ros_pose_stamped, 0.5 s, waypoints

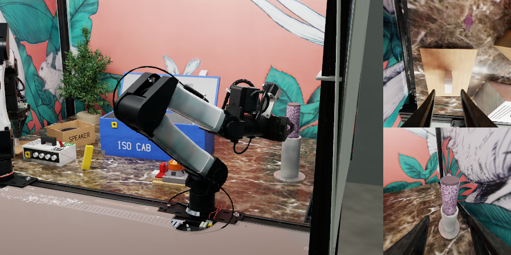R 271 -438 173, 89 -42 -18, -43 -90 0, 70. L 243 472 57, -1 -1 -100, 19 -98 1, 47. Camera -973 -642 518, 90 34 -27, 35 -94 0
right_pose: {position: {x: 0.2709, y: -0.4376, z: 0.1728}, orientation: {x: 0.750, y: -0.172, z: 0.623, w: 0.140}}
right_gripper: {position: 0.0696}
left_pose: {position: {x: 0.2431, y: 0.4719, z: 0.0566}, orientation: {x: 0.996, y: 0.094, z: -0.004, w: 0.006}}
left_gripper: {position: 0.0466}

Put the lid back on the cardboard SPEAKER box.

right_pose: {position: {x: 0.2709, y: -0.4376, z: 0.1729}, orientation: {x: 0.750, y: -0.172, z: 0.623, w: 0.140}}
right_gripper: {position: 0.0699}
left_pose: {position: {x: 0.2452, y: 0.4719, z: 0.0367}, orientation: {x: 0.996, y: 0.086, z: -0.006, w: 0.006}}
left_gripper: {position: 0.0465}
